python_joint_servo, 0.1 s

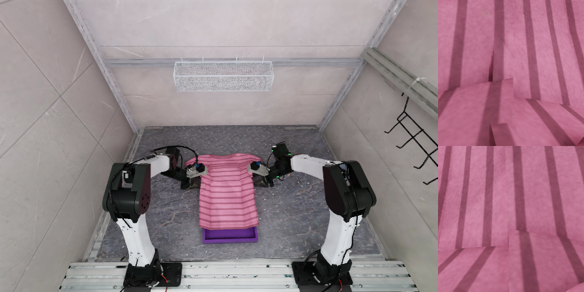R joints 13 117 72 -33 -49 -72, 357 -92 50, -3 78 -63, 100 2 -2, 47. L joints -5 116 69 -39 48 81, 350 149 50, 0 -76 -65, -100 -2 3, 49. Camera -51 68 801, 64 0 -77, -1 -100 0
right.servo_j([0.224, 2.045, 1.259, -0.572, -0.862, -1.251])
right.gripper.move(0.047)
left.servo_j([-0.079, 2.021, 1.211, -0.687, 0.845, 1.419])
left.gripper.move(0.049)

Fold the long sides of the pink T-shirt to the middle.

right.servo_j([0.313, 2.029, 1.302, -0.484, -0.894, -1.091])
right.gripper.move(0.048)
left.servo_j([-0.156, 1.983, 1.219, -0.595, 0.911, 1.266])
left.gripper.move(0.050)
